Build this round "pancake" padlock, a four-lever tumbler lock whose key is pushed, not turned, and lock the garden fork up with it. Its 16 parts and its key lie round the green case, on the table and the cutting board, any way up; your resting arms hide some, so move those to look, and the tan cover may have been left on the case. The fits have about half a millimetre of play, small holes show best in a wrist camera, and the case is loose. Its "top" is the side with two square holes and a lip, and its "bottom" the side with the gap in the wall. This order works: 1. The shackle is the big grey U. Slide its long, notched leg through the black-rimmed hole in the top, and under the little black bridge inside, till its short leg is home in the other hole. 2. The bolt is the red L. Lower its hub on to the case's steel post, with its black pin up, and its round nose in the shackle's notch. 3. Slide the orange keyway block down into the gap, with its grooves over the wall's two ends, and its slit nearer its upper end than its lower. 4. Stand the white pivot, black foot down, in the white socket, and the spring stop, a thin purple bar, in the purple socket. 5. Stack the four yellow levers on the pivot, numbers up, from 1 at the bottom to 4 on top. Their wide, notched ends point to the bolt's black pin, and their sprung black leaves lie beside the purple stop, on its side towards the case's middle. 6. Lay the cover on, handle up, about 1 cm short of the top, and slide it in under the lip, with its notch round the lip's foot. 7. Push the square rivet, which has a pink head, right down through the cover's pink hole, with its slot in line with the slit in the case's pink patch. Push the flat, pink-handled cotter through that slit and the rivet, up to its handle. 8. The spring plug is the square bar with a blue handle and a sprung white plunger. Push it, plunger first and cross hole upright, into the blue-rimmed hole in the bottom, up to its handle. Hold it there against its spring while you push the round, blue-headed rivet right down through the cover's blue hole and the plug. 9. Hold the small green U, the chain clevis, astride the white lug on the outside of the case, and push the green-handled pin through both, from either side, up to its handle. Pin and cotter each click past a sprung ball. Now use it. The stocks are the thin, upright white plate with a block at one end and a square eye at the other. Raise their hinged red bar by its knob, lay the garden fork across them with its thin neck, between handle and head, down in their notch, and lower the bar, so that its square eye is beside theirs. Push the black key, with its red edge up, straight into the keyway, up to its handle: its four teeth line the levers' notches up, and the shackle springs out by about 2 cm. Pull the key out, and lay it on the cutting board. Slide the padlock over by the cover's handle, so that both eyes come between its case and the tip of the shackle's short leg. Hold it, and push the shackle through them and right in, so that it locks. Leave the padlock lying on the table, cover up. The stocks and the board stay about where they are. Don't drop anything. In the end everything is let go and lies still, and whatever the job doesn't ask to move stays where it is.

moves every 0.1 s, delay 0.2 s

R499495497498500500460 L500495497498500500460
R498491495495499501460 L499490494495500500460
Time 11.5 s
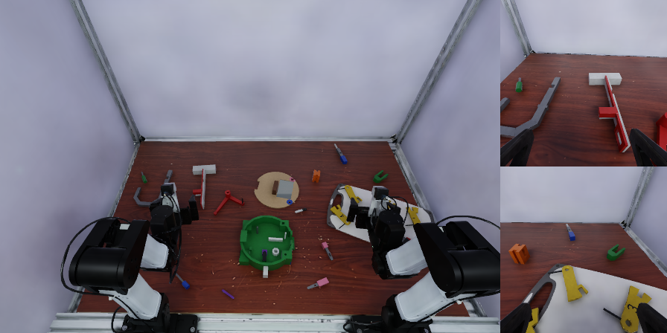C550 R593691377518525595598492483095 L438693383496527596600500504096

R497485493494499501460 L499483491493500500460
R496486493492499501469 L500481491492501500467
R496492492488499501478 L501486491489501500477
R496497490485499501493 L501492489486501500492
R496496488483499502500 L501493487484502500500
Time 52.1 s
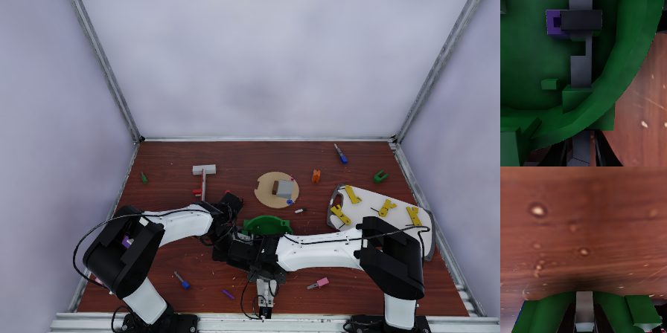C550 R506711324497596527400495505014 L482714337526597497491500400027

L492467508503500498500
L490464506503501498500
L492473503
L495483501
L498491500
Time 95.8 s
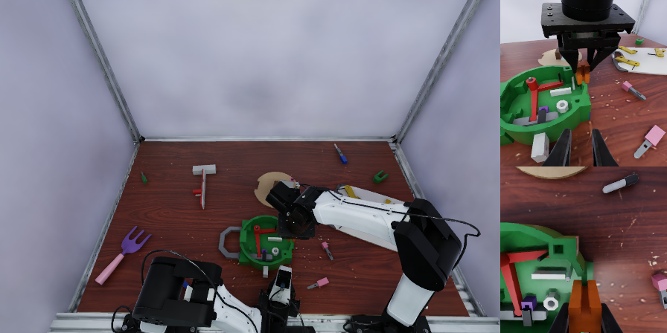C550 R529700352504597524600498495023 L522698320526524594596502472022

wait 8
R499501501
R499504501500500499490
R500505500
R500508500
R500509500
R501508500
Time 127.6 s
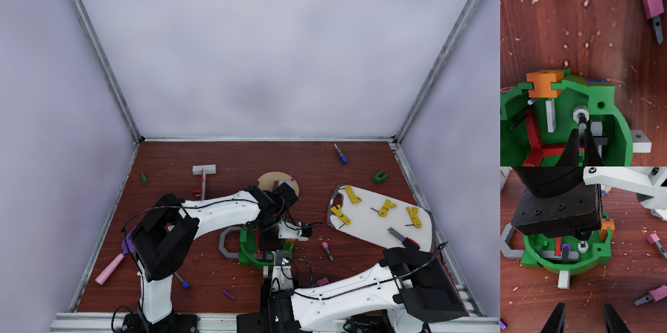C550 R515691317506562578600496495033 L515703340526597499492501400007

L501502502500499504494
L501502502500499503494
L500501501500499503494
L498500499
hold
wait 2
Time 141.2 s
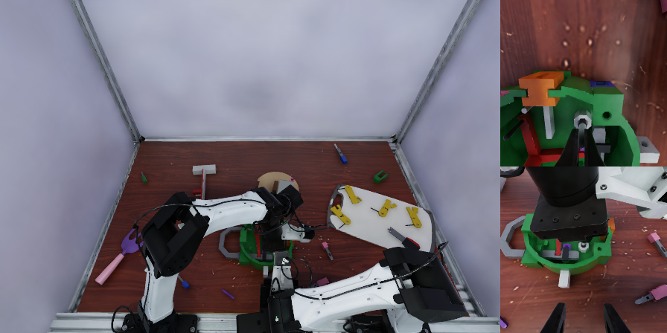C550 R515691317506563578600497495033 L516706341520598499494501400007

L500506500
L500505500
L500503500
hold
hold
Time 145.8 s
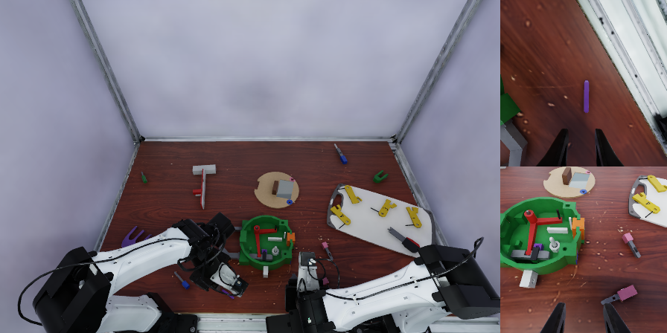C550 R530691316506563578600496495033 L472706315523597488443503418028

L498500497
L499500498
hold
hold
hold
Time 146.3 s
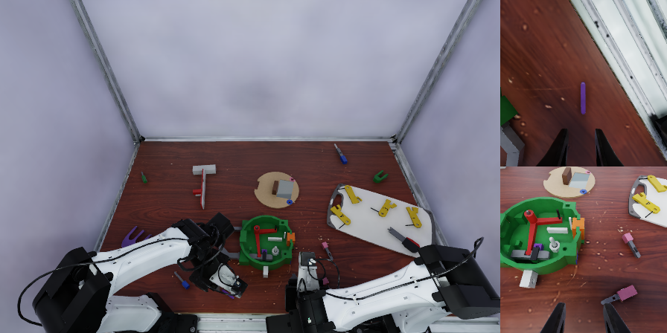C550 R530691316506563578600496495033 L472706314522596486443501418028

hold
L502508499501500500496
L503514498
L503514499
L506514502
L507513504
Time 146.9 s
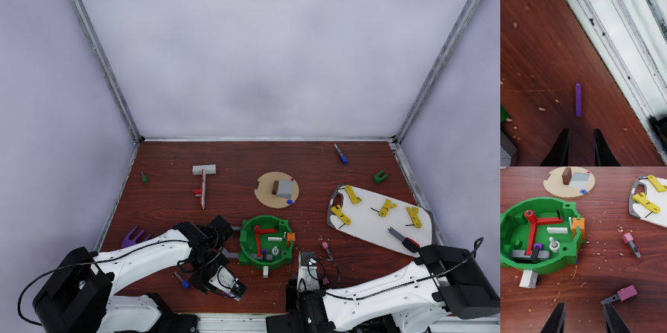C550 R530691316506563578600496495033 L471709312521596484442500418025

L507514503
L506510503
L505509503
L505509503
L505511502
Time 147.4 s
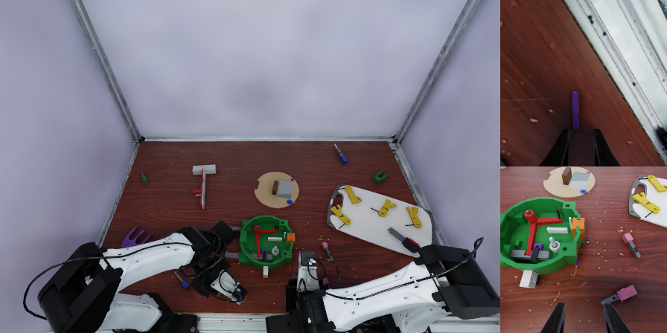C550 R530691316506563578600496495033 L472713312522596485442501418025

L504512502
L504509503
L503506504
L503503504
L502503503
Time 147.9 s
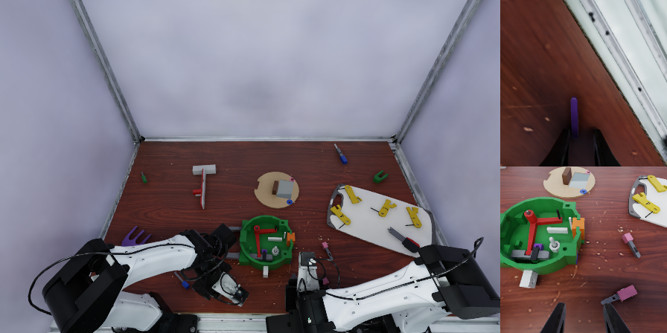C550 R530691316506563578600496495033 L473716311522596485442501418025

L502503502
L502503502
L501502502
L500501502
hold
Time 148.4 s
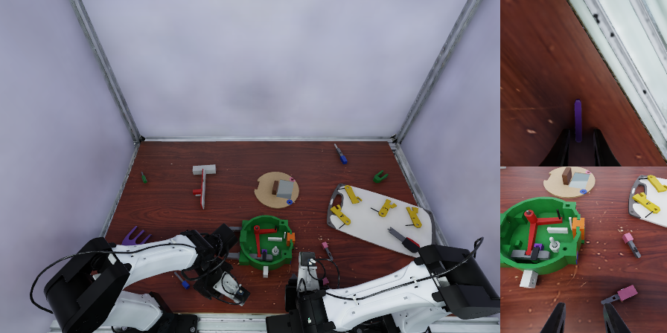C550 R530691316506563578600496495033 L474716312523596485443501418025

hold
hold
hold
L500500500500500500476
L500500500500500500476
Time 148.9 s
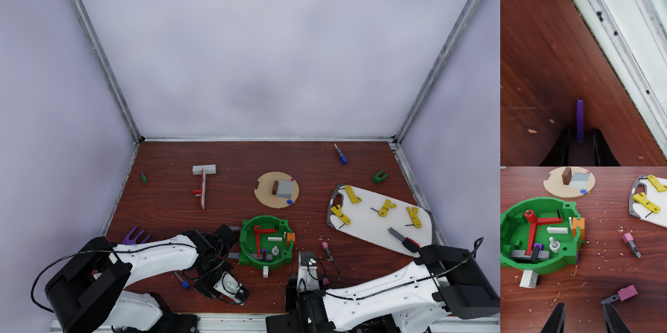C550 R530691316506563578600496495033 L473716312522597486443501418025

L500500500500500500492
hold
hold
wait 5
R503501507498503498484
R507503515495505496484
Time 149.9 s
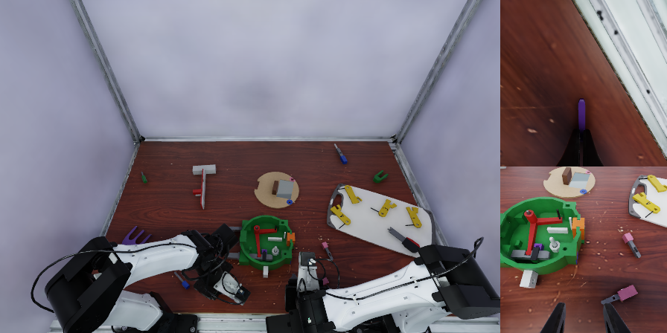C550 R530691316506563578600496495033 L473716312522597486443501418005

R513505526490507493492
R515506533486507491500
R510504524488504493500
R507502524485500496500 L500489500
R506500526482497497500 L501477500499499499496
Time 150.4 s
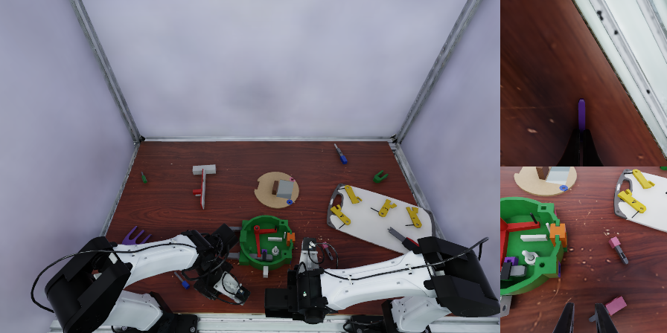C550 R538694327523569569597485482018 L473716312522597486443501418005

R503498523485497500500 L502477501
R499495521486493501500 L513470507500498492496
R493495519486488502500 L521469509499496487496
R492493518488489503500 L523471509498496486496
R490490521489486505500 L530471514498495482496
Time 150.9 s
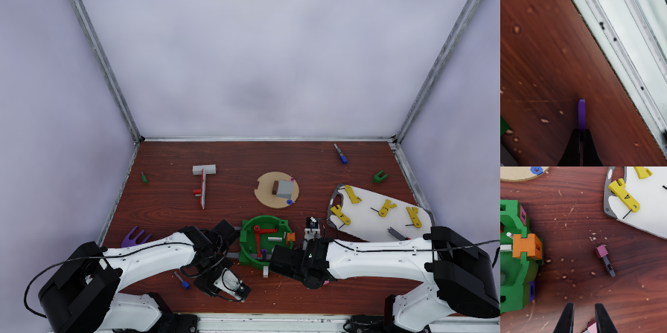C550 R543697335527579554596476486018 L476710313525596487444504417005

R486488520489481507500 L535472516496495479496
R485487517492482507500 L532476515496495481496
R482484518494480508500 L536476519496496479496
R479482517496477508500 L539474523496496476496
R479482516497479509500 L535476522497497478496
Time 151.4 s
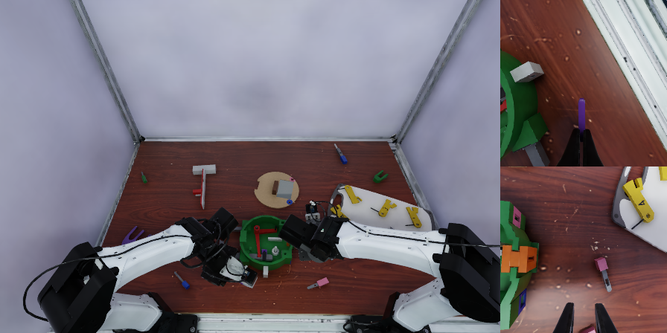C550 R546697341521587544597475503018 L485704317542589485451509414005

R478478517499478509500 L537472526498497476496
R475476516501476510500 L539470528498498475496
R476477514502479509500 L535472526498498478496
R475475514504477510500 L535470529498499476496
R473473514505475510500 L535468531498499473496
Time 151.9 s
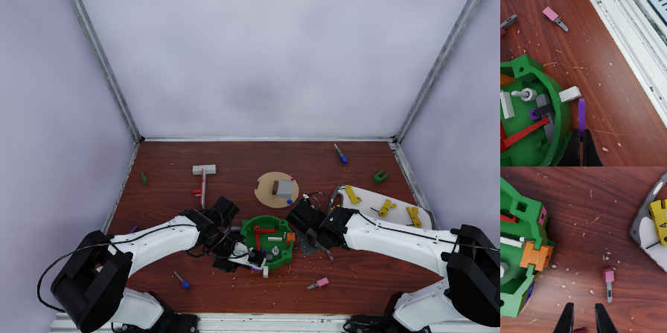C550 R543696345508591541594480526018 L496699325561577483458514410005

R476474513505479510500 L529471527499500477496
R474471513507478510500 L528470530499501475496
R471469513508475510500 L528467534499502472496
R469466513510473511500 L527467541498502469496
R467463513511471511500 L524467542498504467496
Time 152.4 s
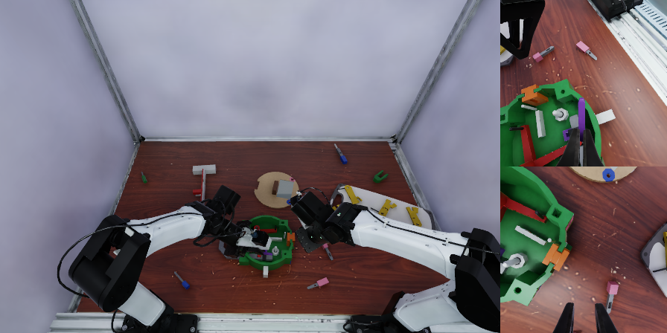C550 R539693347494591540586484549018 L505694334578560481464517408005

R467461511513470512500 L519468540499506467496
R466460510514470512500 L514469538500507467496
R466459508515470512500 L508476531501507471496
R466459506515470511500 L504481524502507475496
R467457505516470511500 L502482515503507482496
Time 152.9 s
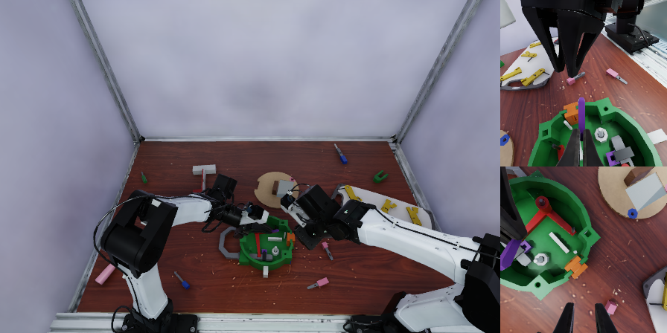C550 R532687348476588542567484573018 L511691349592532477470520407005

R467455505517471511500 L502481509504505487496
R473460506515478511500 L502481506505504490496
R473462505515480511500 L501485505504503493496
R473465505514481511500 L500488504503502494496
R475466505513483510500 L500490504503502495496
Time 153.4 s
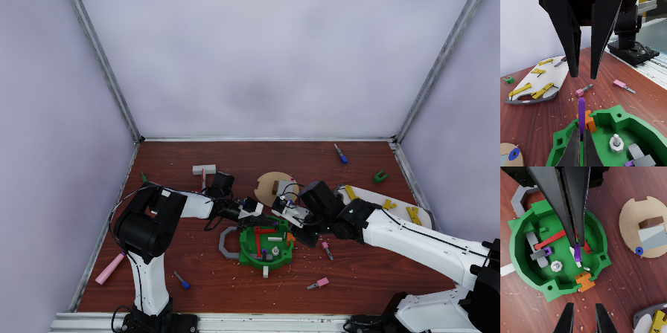C550 R525682348462583541544478587018 L512690352594520474469523408005

R477471506511488510500 L499492504503501496496
R478475507509492510500 L499494504502501498496
R479479509508494510500 L500497502
R480483509506495509500
R480486509505495508500 L499503498
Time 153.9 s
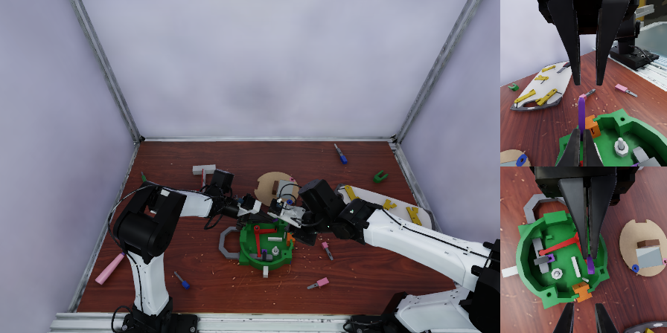C550 R522679349455579542536473589018 L512686353595517473469527409005

R481489508505496507500 L499504498
R483486507505496507500 L499504498
R485484505505496508500 L500503499
R486483504504496507500 L500502499
R486484504504497507500
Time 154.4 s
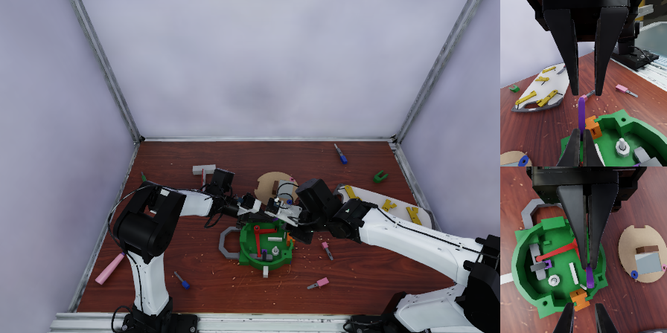C550 R520680350454578542535472589018 L512687353595517472469527409005

R487484503504497507500
R487484503504497507500
R488485503503497506500
R491488502503497505500
R493490501502498503500
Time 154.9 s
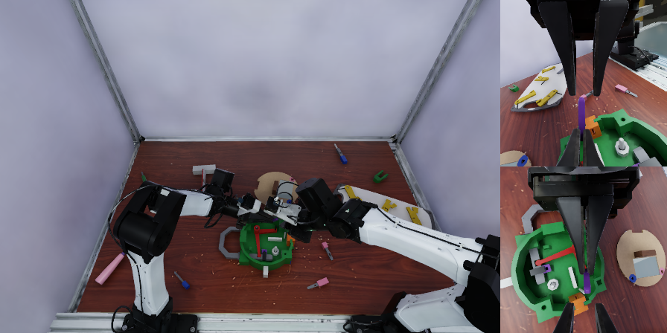C550 R518679351451576543535472589018 L512687353595517472468527409005

R496493501
R498495500
R500498500
hold
hold
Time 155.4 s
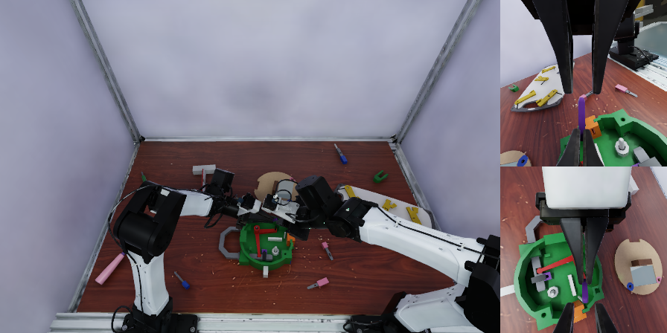C550 R516676351448573543534471590018 L512687353595517472468527409005

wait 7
R500498499498502497500
R499494499497503495500
R498494500497503496500
R501501501497504496500
R504510500496504496500
R504512500496503496500
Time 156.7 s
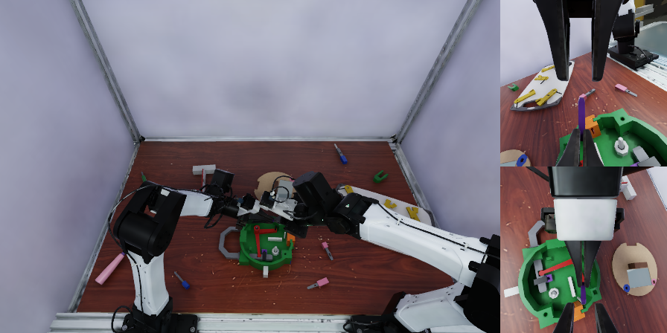C550 R515672351449574544533470589018 L512687353595517472469527409005

R503509501497503498500
R502507502498503498500
R501505502498502499500
R501504501
hold
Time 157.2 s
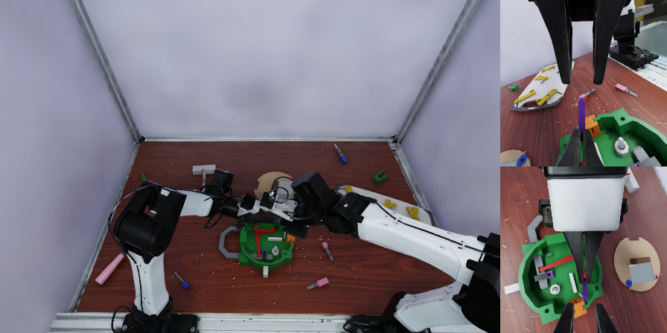C550 R516674351452577543534472590018 L512687353595517472469527409005

hold
hold
R498501502
R497504504
R496504504
R495505505
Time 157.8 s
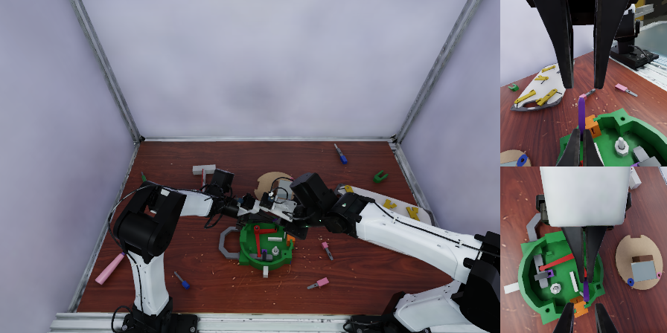C550 R516676351453578542534472590018 L512687353595517472469527409005

R494504506
R493504506
R494504505
R496502504
R497501503
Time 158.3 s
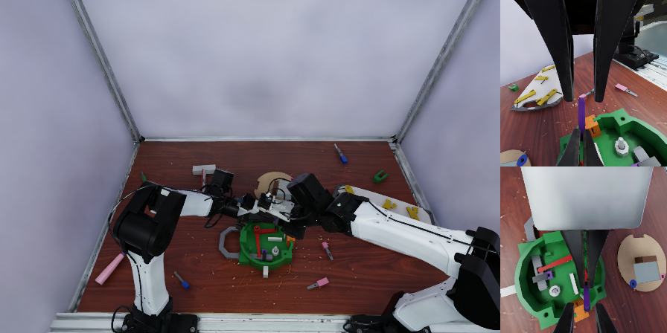C550 R514678352453578541534473590018 L512687353595517472469527409005

R498500502
R498501502
R498501501
R499501501
R499502500
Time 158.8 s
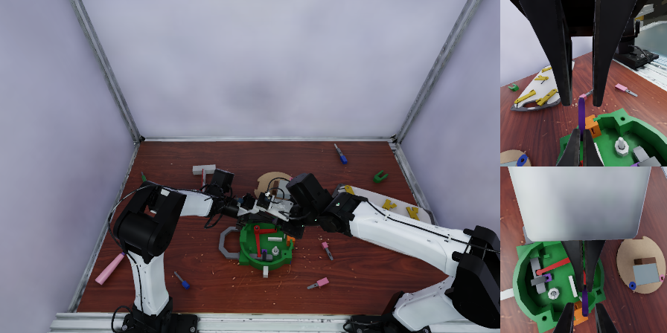C550 R514677353452577542535472590018 L512687353595517472469527409005

R500503500
R501504499
R501503499
R501503498
R501503498
